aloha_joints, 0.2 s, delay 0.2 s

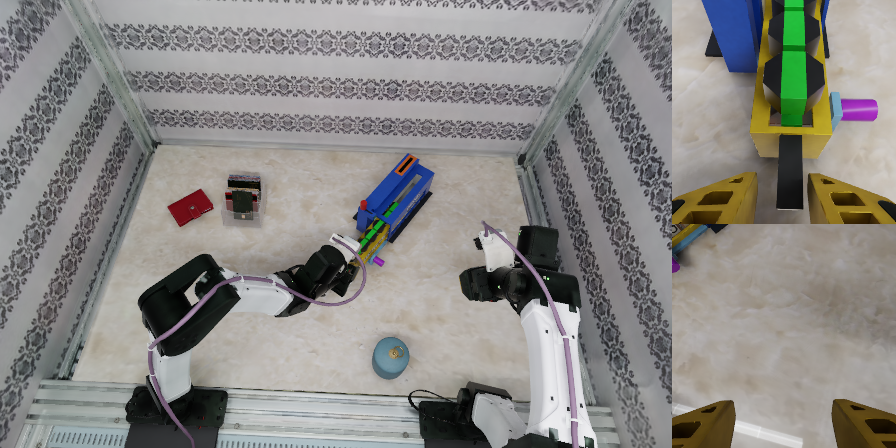R joints -10 60 55 -58 -13 -23, 247 -313 183, 48 13 -87, 27 -96 0, 46. L joints -50 110 52 22 -12 -10, 336 -40 53, 67 -46 -59, -56 -83 1, 23. Camera -121 -27 954, 53 2 -85, 5 -100 1
[-0.880, 1.922, 0.903, 0.381, -0.205, -0.170, 0.25, -0.182, 1.046, 0.959, -1.007, -0.228, -0.399, 0.50]

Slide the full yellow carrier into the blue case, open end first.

[-0.882, 1.927, 0.915, 0.348, -0.201, -0.164, 0.00, -0.182, 1.046, 0.959, -1.007, -0.228, -0.399, 0.50]
